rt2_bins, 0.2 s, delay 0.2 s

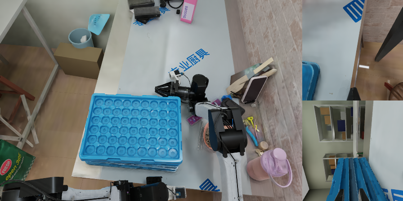R 513 -40 75, 7 100 -4, -1 -4 -100, 20. L 108 -113 26, 24 -63 -74, -97 -16 -18, 0. Camera 48 -32 826, 48 2 -88, 9 -100 2

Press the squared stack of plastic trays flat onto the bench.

0 128 128 128 128 128 128 201 127 128 128 128 128 127 255
